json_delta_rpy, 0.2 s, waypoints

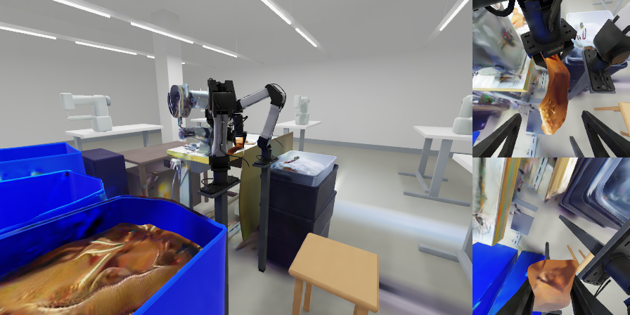R 175 -202 95, -4 -4 -100, -90 -43 5, 47. L 164 -47 162, 11 -78 -62, -99 -7 -8, 91. Camera -524 910 369, 53 -81 -26, -84 -55 0

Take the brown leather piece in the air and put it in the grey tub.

{"right": {"position": {"x": -12.9, "y": -59.9, "z": 8.2}, "rotation": {"roll": -0.5, "pitch": 1.6, "yaw": 2.9}, "grip": 0.01}, "left": {"position": {"x": -11.3, "y": 23.3, "z": -5.6}, "rotation": {"roll": -4.2, "pitch": 3.3, "yaw": 7.4}, "grip": 1.00}}
